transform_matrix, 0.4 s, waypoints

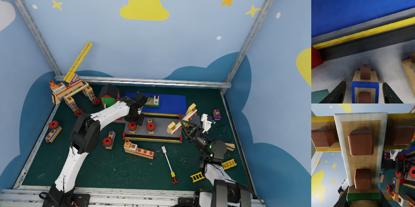R 294 -207 250, 65 74 17, 29 -3 -96, 31. L 435 28 27, 23 -6 -97, -27 -96 0, 57. Camera -115 -76 901, 62 -1 -78, 3 -100 3
right matrix: 0.702 0.290 0.650 0.294 -0.671 -0.033 0.740 -0.207 0.236 -0.956 0.172 0.250; gripper: 0.031
left matrix: 0.935 -0.268 0.231 0.435 -0.261 -0.963 -0.061 0.028 0.239 -0.003 -0.971 0.027; gripper: 0.057

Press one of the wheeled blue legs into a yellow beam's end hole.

right matrix: 0.706 0.295 0.644 0.296 -0.666 -0.035 0.745 -0.207 0.242 -0.955 0.172 0.253; gripper: 0.000
left matrix: 0.933 -0.278 0.230 0.436 -0.271 -0.961 -0.063 0.028 0.239 -0.003 -0.971 0.020; gripper: 0.058
